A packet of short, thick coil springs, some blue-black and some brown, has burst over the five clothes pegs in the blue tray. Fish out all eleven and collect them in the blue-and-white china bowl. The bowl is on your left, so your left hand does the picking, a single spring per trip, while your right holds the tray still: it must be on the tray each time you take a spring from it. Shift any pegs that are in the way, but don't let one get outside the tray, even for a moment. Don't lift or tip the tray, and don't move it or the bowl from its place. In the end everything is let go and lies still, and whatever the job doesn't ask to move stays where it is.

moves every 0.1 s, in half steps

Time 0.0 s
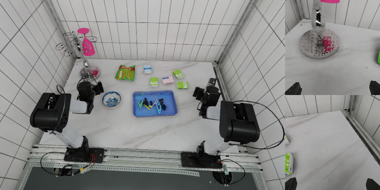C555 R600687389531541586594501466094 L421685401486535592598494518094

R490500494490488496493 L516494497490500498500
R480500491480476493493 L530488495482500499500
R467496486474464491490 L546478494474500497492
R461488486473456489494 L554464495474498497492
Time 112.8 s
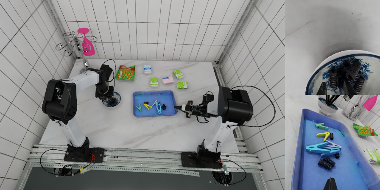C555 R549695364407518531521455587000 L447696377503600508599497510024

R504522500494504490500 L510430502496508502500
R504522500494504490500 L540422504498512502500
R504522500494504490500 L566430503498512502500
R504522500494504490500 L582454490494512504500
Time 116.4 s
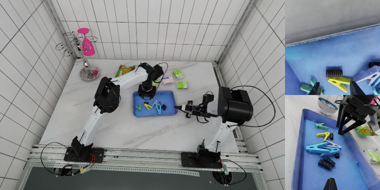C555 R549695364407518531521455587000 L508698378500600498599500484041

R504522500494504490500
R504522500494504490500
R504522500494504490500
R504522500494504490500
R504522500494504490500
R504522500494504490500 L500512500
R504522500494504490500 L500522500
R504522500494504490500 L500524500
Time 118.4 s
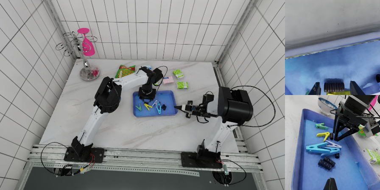C555 R549695364407518531521455587000 L508704378501600499599499484041

R504522500494504490500 L496516496
R504522500494504490500 L496514496
R504522500494504490500 L498510498
R504522500494504490500 L500506500
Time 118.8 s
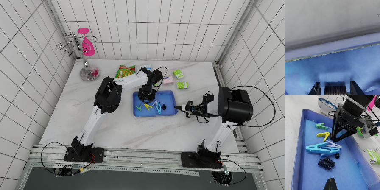C555 R549695364407518531521455587000 L507706378500600498599500484041

R504522500494504490500
R504522500494504490500
R504522500494504490500
R504522500494504490500
R504522500494504490500
R504522500494504490500 L500498500500500502495
R504522500494504490500 L500498500500500502495
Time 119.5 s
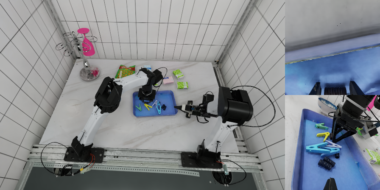C555 R549695364407518531521455587000 L507706378500600498599500484038

R504522500494504490500 L500498500500500502495
R504522500494504490500 L500496500500500502495
R504522500494504490500 L500496502500500500495
R504522500494504490500 L500496502500500500495
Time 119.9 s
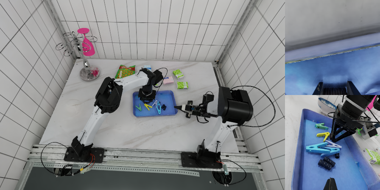C555 R549695364407518531521455587000 L508707378499600498599501484031

R504522500494504490500 L498496502502500500495
R504522500494504490500 L500496502502500500495
R504522500494504490500 L500496504502500500495
R504522500494504490500 L500496504502500500495
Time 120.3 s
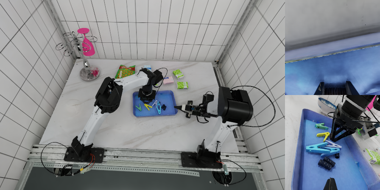C555 R549695364407518531521455587000 L507707378499600498599501484029

R504522500494504490500 L500496502502500500495
R504522500494504490500 L502482502500500498508
R504522500494504490500 L502468502
R504522500494504490500 L502456502
